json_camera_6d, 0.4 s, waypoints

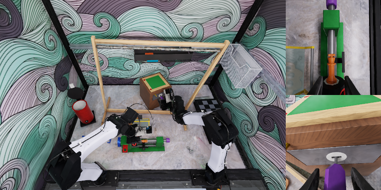R 137 28 967, -44 -43 79, 90 -25 37, 49. L -17 257 782, 48 56 68, 3 76 -65, 35. Camera 888, 0 -65 -76
{"right": {"position": [0.137, 0.028, 0.967], "rotation": [-0.039, -0.870, -0.492, 0.897, -0.248, 0.367], "gripper": 0.049}, "left": {"position": [-0.017, 0.257, 0.782], "rotation": [0.877, -0.334, -0.346, 0.032, 0.758, -0.651], "gripper": 0.035}}

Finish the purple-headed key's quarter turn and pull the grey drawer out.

{"right": {"position": [0.142, 0.022, 0.956], "rotation": [-0.343, -0.693, -0.634, 0.874, -0.482, 0.054], "gripper": 0.050}, "left": {"position": [-0.017, 0.257, 0.782], "rotation": [0.877, -0.334, -0.346, 0.032, 0.758, -0.652], "gripper": 0.034}}
